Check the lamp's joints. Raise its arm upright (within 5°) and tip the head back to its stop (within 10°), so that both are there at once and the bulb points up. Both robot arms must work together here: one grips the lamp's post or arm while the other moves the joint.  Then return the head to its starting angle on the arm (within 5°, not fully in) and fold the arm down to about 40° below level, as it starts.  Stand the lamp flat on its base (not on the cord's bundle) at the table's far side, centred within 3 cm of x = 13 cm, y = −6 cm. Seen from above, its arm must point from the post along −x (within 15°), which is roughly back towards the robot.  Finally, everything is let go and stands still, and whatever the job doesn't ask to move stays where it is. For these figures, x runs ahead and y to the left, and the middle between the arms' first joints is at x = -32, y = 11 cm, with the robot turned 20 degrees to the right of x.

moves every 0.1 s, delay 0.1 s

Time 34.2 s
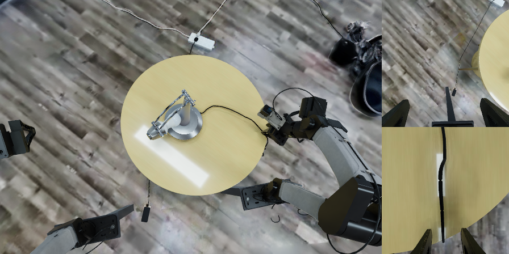C573 R592686302469592525561499579037 L408622278493589545598499517092

R494514502497501501500
R493514501497501501500
R494512501497501501500
R494512500496500501500
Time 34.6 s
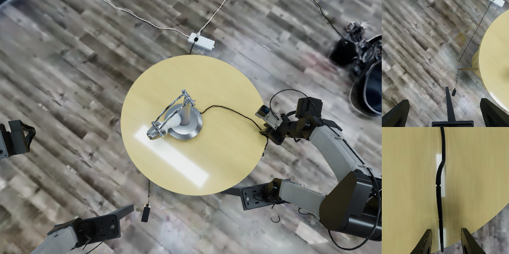C573 R591689303469592526561499579037 L408622278493589545598499517092

R494513501496500500500
R495511501497500500500
R496508499497501500493
R497506498497501500493
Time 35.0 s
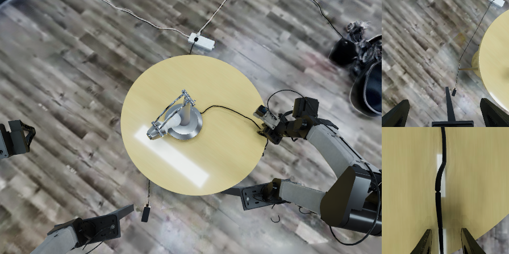C573 R590691304469592525561499579034 L408622278493589545598499517092

R497506499497501500500
R498505500
R498505499
R498505500
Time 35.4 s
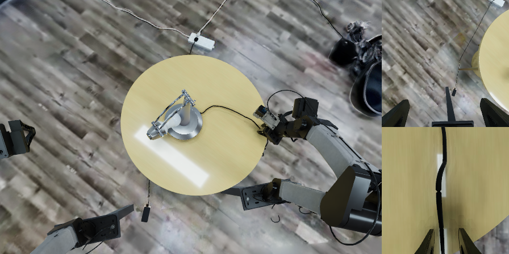C573 R590691304469592525561500579031 L408622278493589545598499517092

R498505500497500500469
R498505500497500500469
R498505500498500500491
R498504500
